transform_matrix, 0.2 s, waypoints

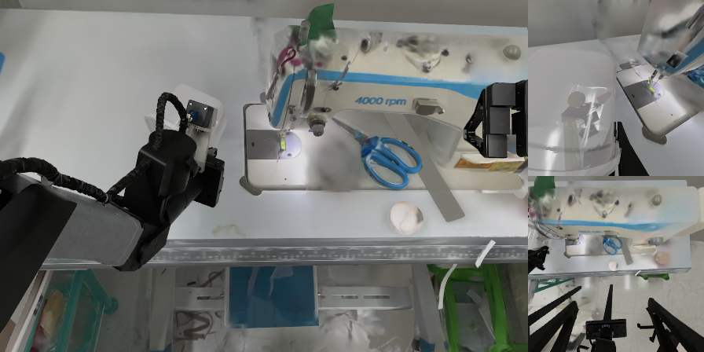R 277 -300 320, 46 -1 -89, -1 -100 0, 93. L 421 14 56, 79 -38 -48, -40 -91 6, 4. Camera 5 2 691, 51 -10 -86, -4 -100 9
right matrix: 0.885 -0.012 0.465 0.277 -0.010 -1.000 -0.007 -0.300 0.465 0.002 -0.885 0.320; gripper: 0.093
left matrix: 0.459 -0.404 0.791 0.421 -0.144 -0.913 -0.383 0.014 0.877 0.062 -0.477 0.056; gripper: 0.004

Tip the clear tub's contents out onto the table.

left matrix: 0.325 -0.406 0.855 0.438 -0.080 -0.912 -0.402 0.002 0.943 0.062 -0.328 0.080; gripper: 0.000
